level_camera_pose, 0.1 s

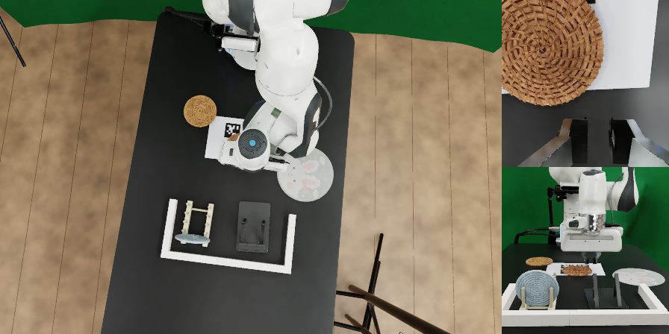R 7 1185 212, 2 100 3, 99 -2 -17, 13. Camera 1242, 0 99 17, 100 0 0
R502796303502600503599498483013

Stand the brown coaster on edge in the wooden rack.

R502794310500600500600500495012
